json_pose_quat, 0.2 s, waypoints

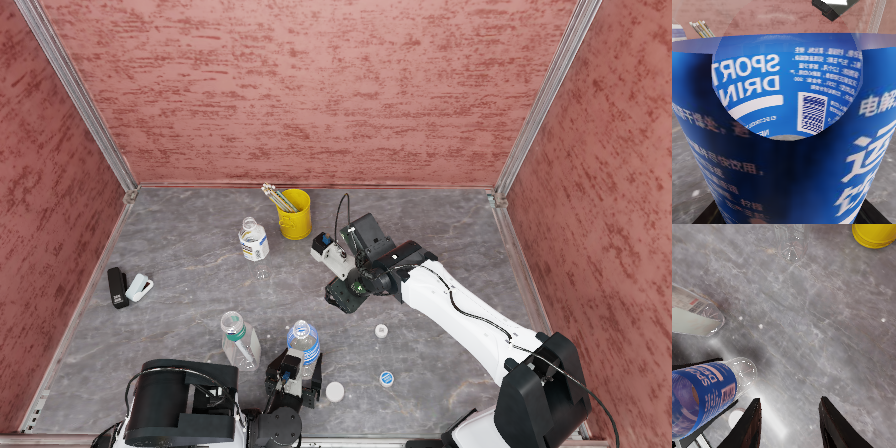R 277 -67 183, 26 45 -85, 78 -62 -10, 39. L 185 0 73, 96 -26 -11, -26 -97 -1, 62. Camera -121 -62 886, 63 0 -77, 1 -100 1
{"right": {"position": [0.277, -0.067, 0.183], "rotation": [0.157, -0.873, -0.404, -0.221], "gripper": 0.039}, "left": {"position": [0.185, 0.000, 0.073], "rotation": [0.083, 0.738, -0.103, 0.662], "gripper": 0.062}}

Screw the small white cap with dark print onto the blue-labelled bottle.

{"right": {"position": [0.275, -0.134, 0.129], "rotation": [0.053, -0.930, -0.355, -0.083], "gripper": 0.047}, "left": {"gripper": 0.021}}
